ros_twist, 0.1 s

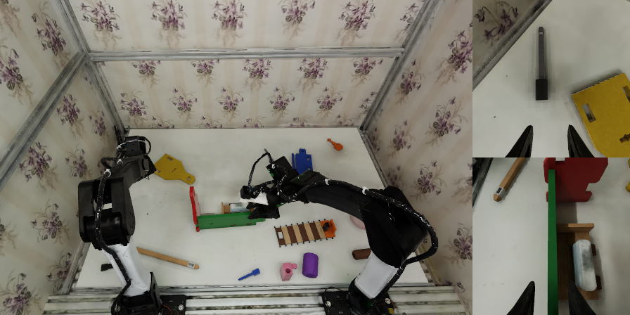R 263 0 97, -5 70 -71, 100 6 -1, 33. L 457 418 76, 51 32 -80, 58 -81 5, 36. Camera -149 59 875, 64 -2 -77, -2 -100 0

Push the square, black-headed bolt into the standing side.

right_twist: {linear: {x: -0.003, y: -0.002, z: -0.002}, angular: {x: 0.00, y: 0.00, z: 0.00}}
right_gripper: {position: 0.033}
left_twist: {linear: {x: 0.015, y: 0.013, z: -0.023}, angular: {x: 0.07, y: 0.00, z: -0.04}}
left_gripper: {position: 0.036}
